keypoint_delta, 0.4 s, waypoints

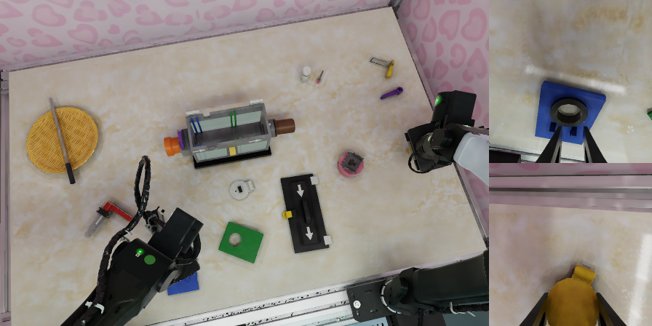R 441 745 251, 26 93 25, 27 18 -94, 45. L -141 724 -25, 2 100 -3, 90 -1 43, 20. Camera 767, 0 96 28, 100 0 0

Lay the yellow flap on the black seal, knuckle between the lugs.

R480451497477510483473505504 L518486515523491526526501545
